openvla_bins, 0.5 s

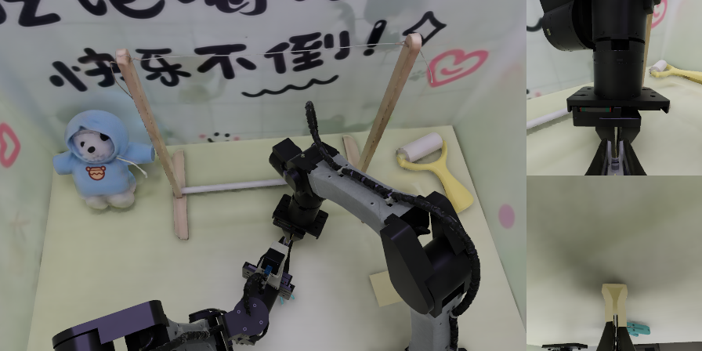R 61 135 844, -17 67 73, 90 41 -17, 4. L 44 136 771, 44 -76 48, 90 40 -19, 15. Camera 852, -1 -43 -90

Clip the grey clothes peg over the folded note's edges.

128 128 128 128 128 128 8 129 130 135 126 131 126 0
